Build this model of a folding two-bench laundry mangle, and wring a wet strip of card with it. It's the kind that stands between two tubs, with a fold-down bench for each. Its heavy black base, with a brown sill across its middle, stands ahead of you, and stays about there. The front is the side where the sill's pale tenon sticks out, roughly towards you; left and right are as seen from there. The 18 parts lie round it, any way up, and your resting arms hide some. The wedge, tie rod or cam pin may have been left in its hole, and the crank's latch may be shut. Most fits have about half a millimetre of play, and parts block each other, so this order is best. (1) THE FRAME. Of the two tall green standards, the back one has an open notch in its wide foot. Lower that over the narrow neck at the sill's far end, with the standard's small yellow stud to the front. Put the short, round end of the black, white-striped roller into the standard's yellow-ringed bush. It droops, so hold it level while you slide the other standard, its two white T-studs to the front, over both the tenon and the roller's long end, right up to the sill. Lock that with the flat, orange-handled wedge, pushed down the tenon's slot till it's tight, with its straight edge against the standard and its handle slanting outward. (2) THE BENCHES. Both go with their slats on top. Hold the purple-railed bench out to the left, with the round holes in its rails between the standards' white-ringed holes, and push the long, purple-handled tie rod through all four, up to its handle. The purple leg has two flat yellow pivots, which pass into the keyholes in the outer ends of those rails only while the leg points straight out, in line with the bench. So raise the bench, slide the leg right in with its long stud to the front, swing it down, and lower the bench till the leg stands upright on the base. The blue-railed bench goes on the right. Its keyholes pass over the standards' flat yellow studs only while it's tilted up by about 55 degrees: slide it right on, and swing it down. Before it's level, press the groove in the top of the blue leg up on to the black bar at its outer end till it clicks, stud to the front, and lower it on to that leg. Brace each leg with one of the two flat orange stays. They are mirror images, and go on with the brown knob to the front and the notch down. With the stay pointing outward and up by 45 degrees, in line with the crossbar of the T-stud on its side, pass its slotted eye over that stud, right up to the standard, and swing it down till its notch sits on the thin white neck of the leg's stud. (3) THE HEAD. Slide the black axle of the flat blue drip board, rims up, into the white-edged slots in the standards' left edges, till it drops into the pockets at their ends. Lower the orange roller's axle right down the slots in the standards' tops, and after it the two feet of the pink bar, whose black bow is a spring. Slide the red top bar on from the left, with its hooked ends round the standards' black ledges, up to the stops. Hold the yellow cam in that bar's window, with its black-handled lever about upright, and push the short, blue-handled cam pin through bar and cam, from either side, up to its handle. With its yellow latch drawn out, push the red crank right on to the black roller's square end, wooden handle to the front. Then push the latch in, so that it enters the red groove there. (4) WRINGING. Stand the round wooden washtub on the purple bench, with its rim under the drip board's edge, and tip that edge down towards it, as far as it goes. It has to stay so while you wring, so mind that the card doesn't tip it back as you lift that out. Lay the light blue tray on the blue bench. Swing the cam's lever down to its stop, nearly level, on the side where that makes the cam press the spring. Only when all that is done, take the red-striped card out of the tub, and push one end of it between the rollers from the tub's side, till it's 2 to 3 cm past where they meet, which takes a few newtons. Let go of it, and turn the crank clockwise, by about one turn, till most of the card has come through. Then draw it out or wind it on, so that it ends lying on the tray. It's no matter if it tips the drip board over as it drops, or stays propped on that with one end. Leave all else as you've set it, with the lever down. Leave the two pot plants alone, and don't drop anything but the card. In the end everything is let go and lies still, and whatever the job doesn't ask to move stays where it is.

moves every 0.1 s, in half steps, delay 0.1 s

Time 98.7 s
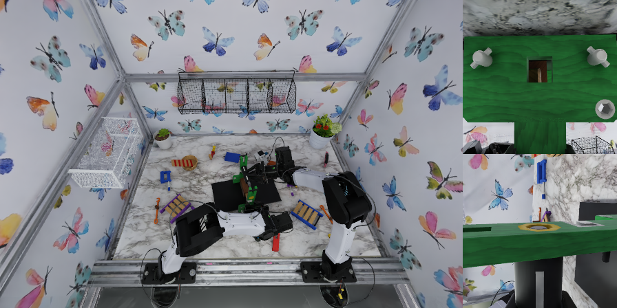C551 R514689370404528505528596504028 L521701345480552583402495480032

L507482516506500490490
L505488516506500492490
L503488516506498490490
L503486516506498490490
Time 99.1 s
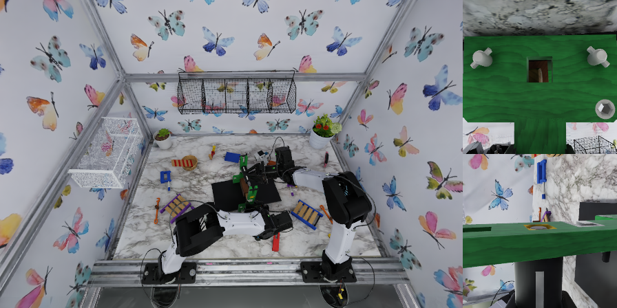C551 R514689370404528505528596504028 L521701345481552583402493481032

L503486516507496488490
L501486516507496488490
L501486516507496488490
L501486516507496488490
L503486516507496488490
